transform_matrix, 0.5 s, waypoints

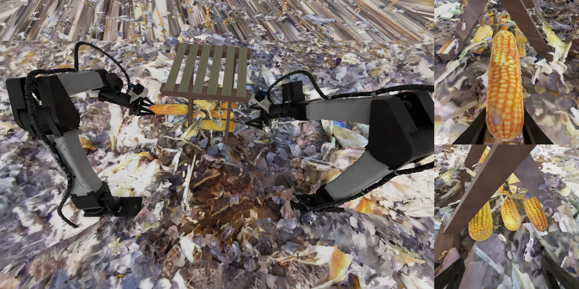R 373 -160 85, 26 81 -53, 95 -31 -1, 92. L 415 289 78, 0 -84 -54, -100 -1 2, 41. Camera -34 -1 621, 44 -1 -90, -1 -100 1
right matrix: 0.171 0.952 0.255 0.373 0.505 -0.307 0.806 -0.160 0.846 -0.009 -0.533 0.085; gripper: 0.092
left matrix: 0.018 -1.000 0.000 0.415 -0.539 -0.010 -0.842 0.289 0.842 0.016 -0.539 0.078; gripper: 0.041

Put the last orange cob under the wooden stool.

right matrix: 0.172 0.951 0.256 0.373 0.507 -0.309 0.805 -0.160 0.845 -0.009 -0.535 0.085
left matrix: -0.050 -0.991 -0.121 0.446 -0.455 0.130 -0.881 0.168 0.889 0.011 -0.458 0.065; gripper: 0.000
